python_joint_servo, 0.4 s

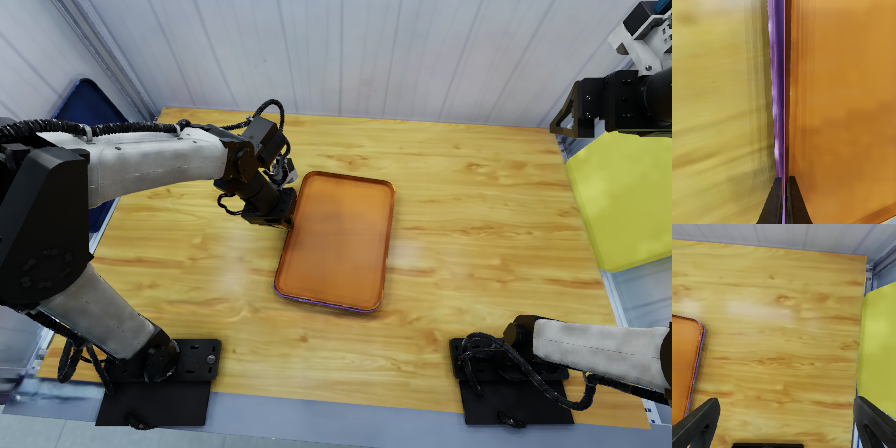R joints -13 78 97 -83 -7 -12, 279 -355 299, 45 1 -89, 1 -100 -1, 94. L joints -29 103 62 -43 20 -19, 262 100 31, -7 -35 -94, -18 -92 35, 4. Camera -33 0 615, 45 0 -89, 0 -100 0
right.servo_j([-0.230, 1.360, 1.696, -1.452, -0.116, -0.213])
right.gripper.move(0.094)
left.servo_j([-0.511, 1.802, 1.090, -0.747, 0.340, -0.335])
left.gripper.move(0.004)

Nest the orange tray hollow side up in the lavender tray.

left.servo_j([-0.469, 1.816, 1.113, -0.780, 0.353, -0.299])
left.gripper.move(0.000)
